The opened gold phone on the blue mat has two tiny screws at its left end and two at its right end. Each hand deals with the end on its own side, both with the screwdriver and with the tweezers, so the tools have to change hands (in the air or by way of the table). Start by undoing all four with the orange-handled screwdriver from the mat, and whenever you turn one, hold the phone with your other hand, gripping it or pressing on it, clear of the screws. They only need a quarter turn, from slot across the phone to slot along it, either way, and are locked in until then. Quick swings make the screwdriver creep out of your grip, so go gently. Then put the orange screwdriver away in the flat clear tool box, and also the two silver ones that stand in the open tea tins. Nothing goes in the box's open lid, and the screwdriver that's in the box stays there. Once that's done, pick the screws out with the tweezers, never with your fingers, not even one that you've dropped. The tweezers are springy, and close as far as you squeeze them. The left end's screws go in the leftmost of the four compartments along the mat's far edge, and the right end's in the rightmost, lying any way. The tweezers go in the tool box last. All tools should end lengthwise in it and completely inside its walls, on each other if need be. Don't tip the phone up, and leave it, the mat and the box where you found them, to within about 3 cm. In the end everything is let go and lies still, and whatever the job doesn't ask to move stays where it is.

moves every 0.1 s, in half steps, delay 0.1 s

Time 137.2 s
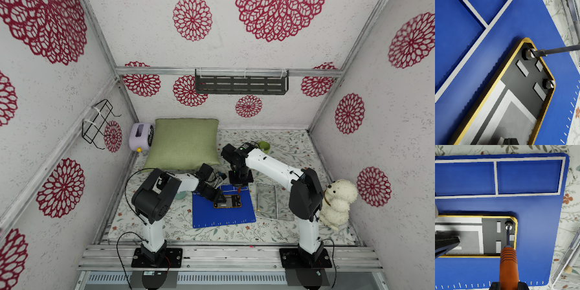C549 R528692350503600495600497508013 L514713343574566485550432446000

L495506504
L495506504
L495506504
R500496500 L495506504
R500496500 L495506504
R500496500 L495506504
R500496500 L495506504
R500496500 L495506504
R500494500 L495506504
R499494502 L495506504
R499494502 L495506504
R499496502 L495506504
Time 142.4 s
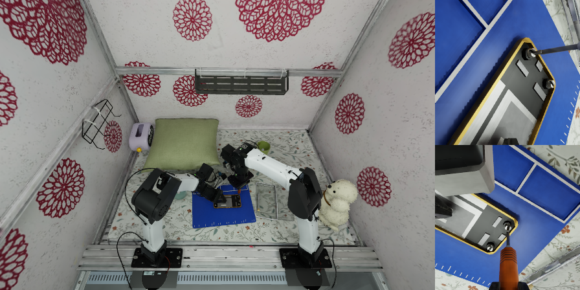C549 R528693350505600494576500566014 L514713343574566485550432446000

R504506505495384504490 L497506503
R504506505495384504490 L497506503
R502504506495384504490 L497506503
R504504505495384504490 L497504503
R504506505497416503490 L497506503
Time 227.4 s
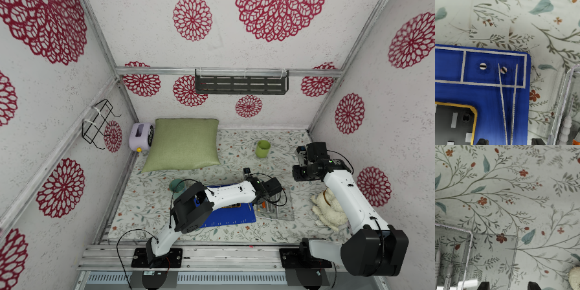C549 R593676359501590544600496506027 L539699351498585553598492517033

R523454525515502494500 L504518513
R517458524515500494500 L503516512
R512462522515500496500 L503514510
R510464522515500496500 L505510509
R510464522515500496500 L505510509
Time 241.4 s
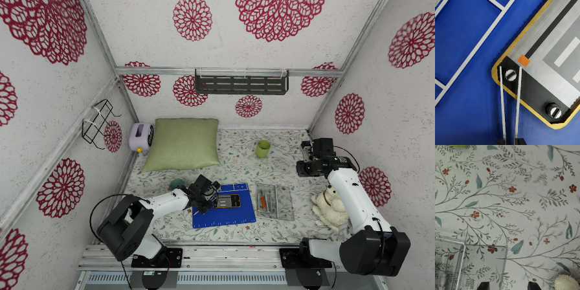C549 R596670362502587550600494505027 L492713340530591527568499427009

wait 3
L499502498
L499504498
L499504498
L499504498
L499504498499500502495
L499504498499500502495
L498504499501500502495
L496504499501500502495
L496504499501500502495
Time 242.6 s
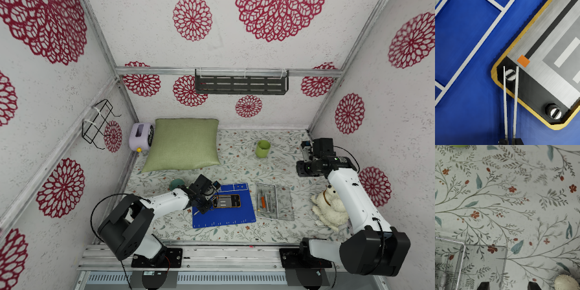C549 R596670362502587550600494505027 L492713340530591527568499427006

L498494501502500499508
L501484504505500496500
L501476504509500493500
L501468504512500492500
L502462501514500492500
L500466500512500492500
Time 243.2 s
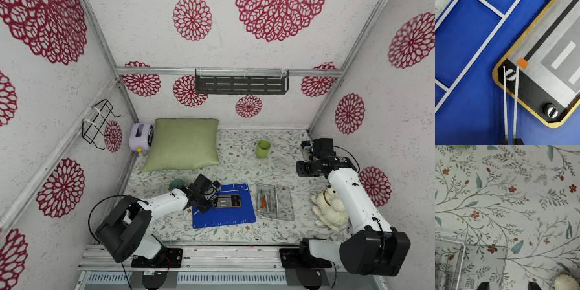C549 R596670362502587550600494505027 L492711341532590529568500427006

L498474499509500493500
L495480497507500494500
L489486499505494496500
L484492500503490497500
L468494511503478497500
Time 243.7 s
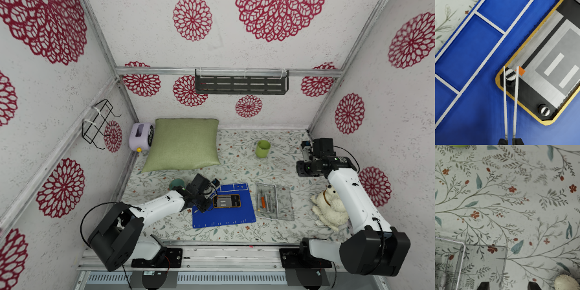C549 R596670362502587550600494505027 L493706341535587533568501427006

L452494520503466497500
L441496527503454495500
L442498529505450495500
L458500522505460495500
L469506521505464495500
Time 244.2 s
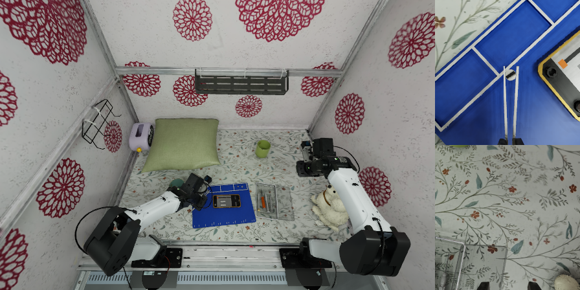C549 R596670362502587550600494505027 L484707344528588539581500442006

L475508523509466493500
L479508522509472493500
L484514519507478496500
L490514517507482496500
L492516517505486496500
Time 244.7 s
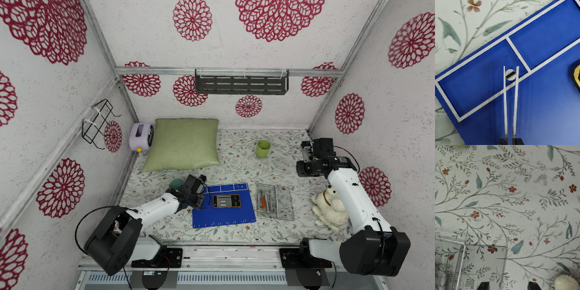C549 R596670362502587549600494505027 L480710347523587543589499455006

L493510512505490496500
L495508512506492498500
L496510509508492498500
L496512509506494498500
L496512507506494498500
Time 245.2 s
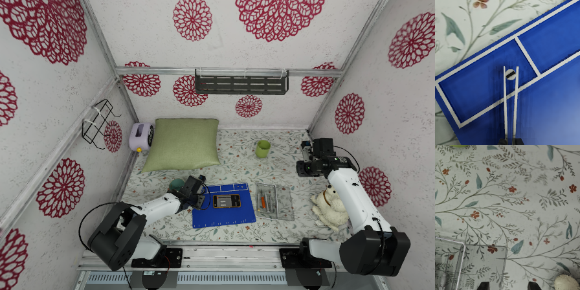C549 R596670362502587549600494505027 L480713348522587545591499458006

L495510505504496499500
L495508505506496498500
L495506504
L494506502
L494506502
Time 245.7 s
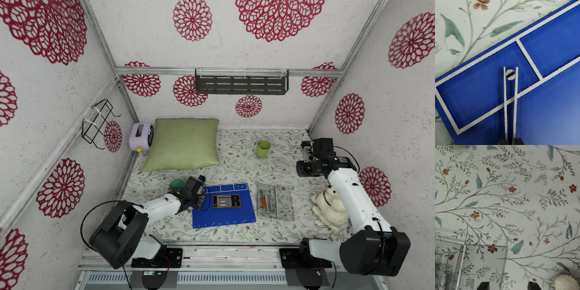C549 R596670362502587549600494505027 L480714348522586546591499458006

L494506500
L494506500
L493506498
L493504498
L493504496
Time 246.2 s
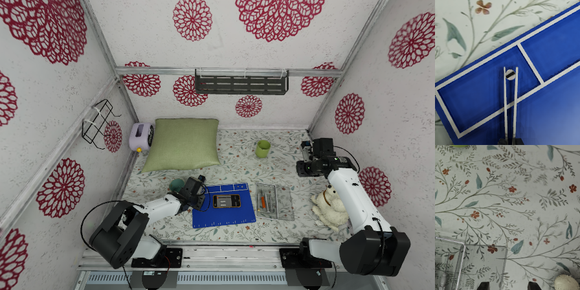C549 R596670362502587549600494505027 L480714349523585548591499459006

L494504493
L495504495
L495504495497498503514
L494504493
L494504493497500503496
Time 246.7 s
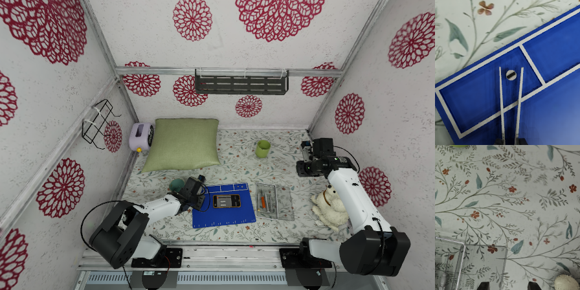C549 R596670362502587549600494505027 L480714349522585548591499460015

L496504493496500501491
L500504492
L504504493
L503502495
L503502495
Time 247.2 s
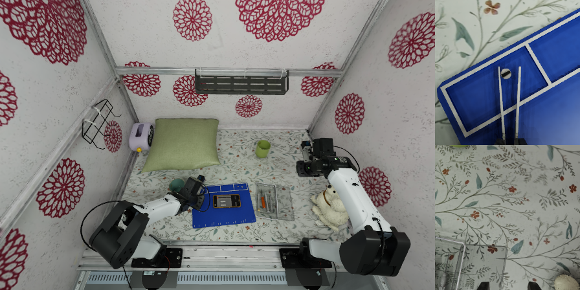C549 R596670362502587549600494505027 L479714349521585549592500461010

L503502495
L501502496
L501502496
L501502496
L501502496
L501502496
L501502496
L501502496
L501502496
L501502498
hold
L502492501502502499500
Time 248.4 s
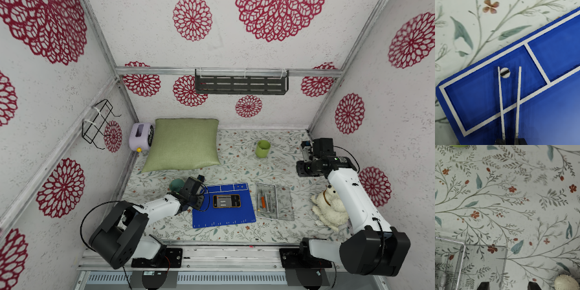C549 R596670362502587549600494505027 L479714349522585548592499460010

L505482503505502496500
L504470505511500495500
L505460509517500493500
L505450519523498492500
L509440531528498488500
L513438538530496488500
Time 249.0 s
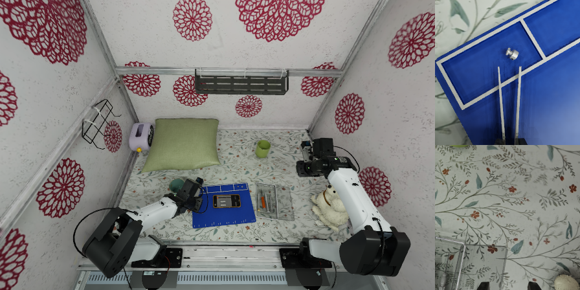C549 R596670362502587549600494505027 L478713345523586546591497459010

L513440540530496488500
L517450533525502491500
L520456526521506494500
L531460508516518498500
L540462495515528500500
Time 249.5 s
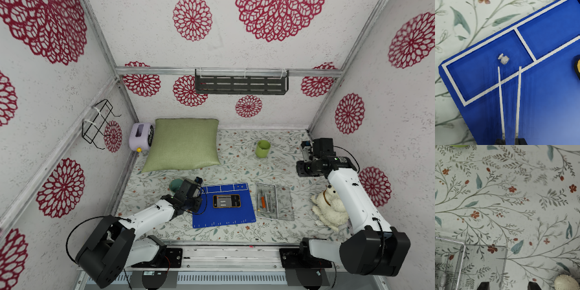C549 R596670362502587549600494505027 L478710344526584547591496458010

L553462481511538501500
L557460480511540501500
L548458495512532499500
L547454506516528498500
L547452514517524495500
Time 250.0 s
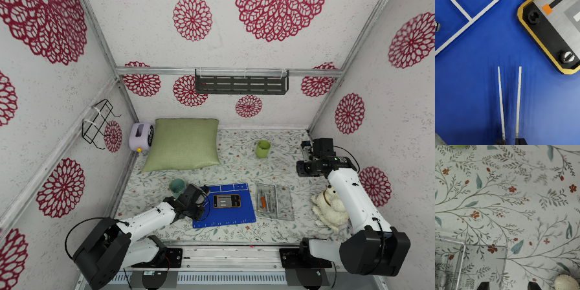C549 R596670362502587549600494505027 L483712332530589533580496439010

L550452515519524493500
L547452520519520493500
L544458525518516491500
L543460529520514490500
L542464532520512490500
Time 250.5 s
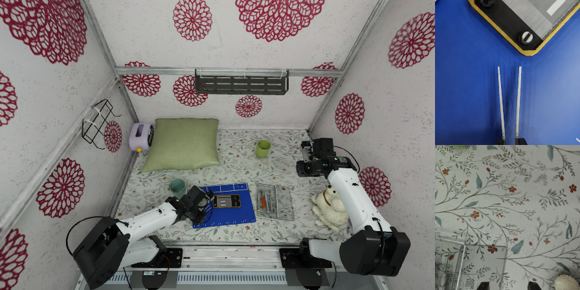C549 R596670362502587549600494505027 L486712327531591526571496430010

L542468532520512490500
L541470534520508490500
L538472539522506488500
L537470542522504488500
L535466544523502487500
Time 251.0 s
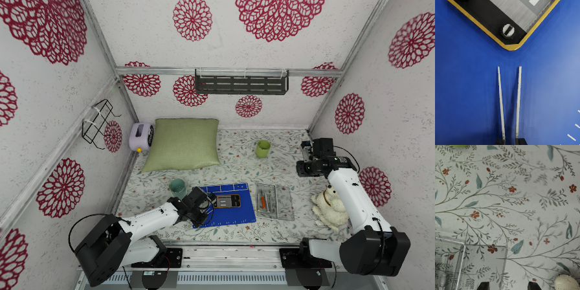C549 R596670362502587549600494505027 L487713325531592523568495427010

L535466544523502487500
L535466544523502487500
L535466544523502487500
L535466544523502487500
L533466543522500488500
L527470538518500489500
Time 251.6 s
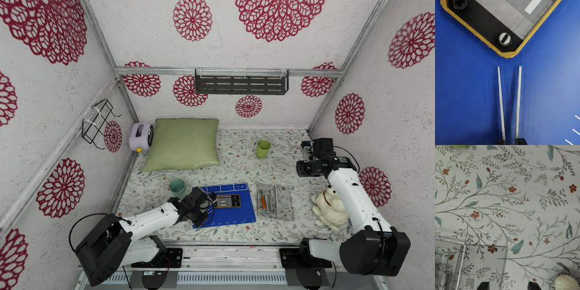C549 R596670362502587549600494505027 L489712326533591525567496426010

L521474531514500492500
L514484521511500495500
L505494511
hold
hold
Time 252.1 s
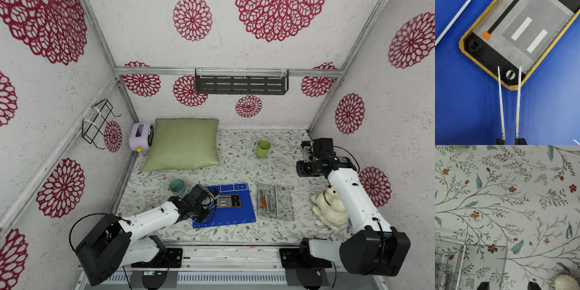C549 R596670362502587549600494505027 L492708331537587532566499425010

L499502496
L499502496
L499502496
L497502497
L497502497
L497502497
L497502497
L497502497
L497502497
L497502497
L497502497
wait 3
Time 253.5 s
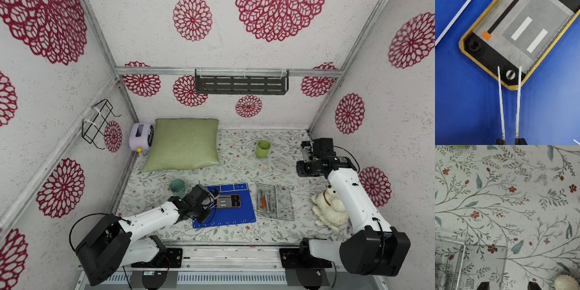C549 R596670362502587549600494505027 L492709331537588531566499425010

L500504500498500501500
L500510500496500501500
L502514499493500504500
L502520501491500507500
L505518503493500506500
L508510506495500504500
L510504507
L510500507
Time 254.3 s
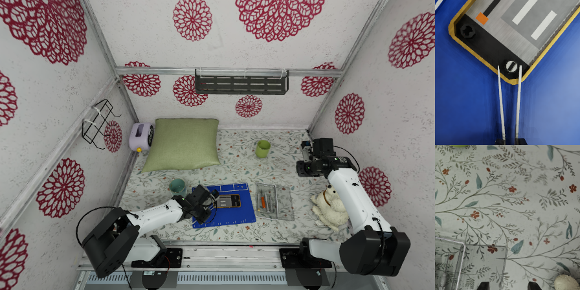C549 R596670362502587549600494505027 L491713330533591527566498425010

L508498506
L508498506
L510498506
L508498506
L508498506
L508498506
L507498504
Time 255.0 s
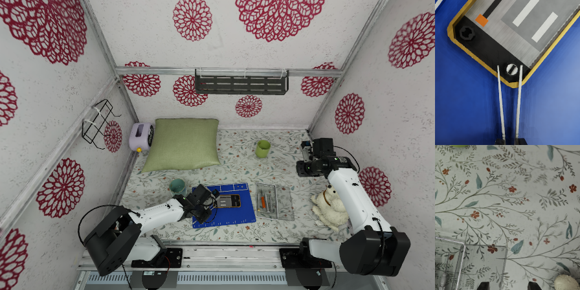C549 R596670362502587549600494505027 L491713330532591527566498425010

L505498503
L502498501
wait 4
L502500499499500502500
L500502500
hold
L495504497
